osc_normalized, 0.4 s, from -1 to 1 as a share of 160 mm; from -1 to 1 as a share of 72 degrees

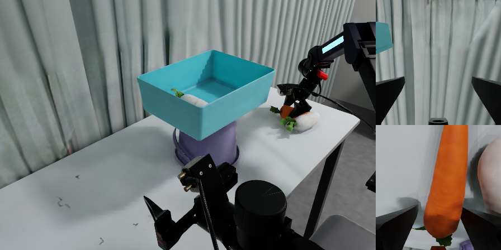R 427 -488 22, 29 36 -89, -78 63 0, 63. L 246 264 261, 100 5 -3, -5 100 -6, 96. Camera -70 522 648, 61 -58 -54, -69 -72 -1

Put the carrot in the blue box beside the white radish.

[0.004, -0.001, 0.002, -0.003, 0.001, 0.001, 0.51, 0.000, 0.000, 0.000, 0.000, 0.000, 0.000, -1.00]
